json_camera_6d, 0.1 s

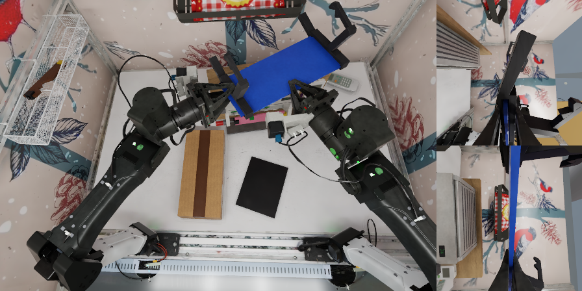R 170 -138 534, -47 -80 37, -8 -38 -92, 4. L 28 -124 538, 88 -47 11, -8 -38 -92, 20. Camera 853, -8 -39 -92
{"right": {"position": [0.170, -0.138, 0.534], "rotation": [-0.877, 0.466, -0.118, -0.077, -0.379, -0.922], "gripper": 0.004}, "left": {"position": [0.028, -0.124, 0.538], "rotation": [-0.475, -0.796, 0.376, -0.085, -0.384, -0.919], "gripper": 0.020}}

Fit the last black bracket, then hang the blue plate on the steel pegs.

{"right": {"position": [0.169, -0.137, 0.535], "rotation": [-0.877, 0.466, -0.119, -0.078, -0.382, -0.921], "gripper": 0.000}, "left": {"position": [0.027, -0.124, 0.540], "rotation": [-0.475, -0.794, 0.379, -0.078, -0.391, -0.917], "gripper": 0.052}}
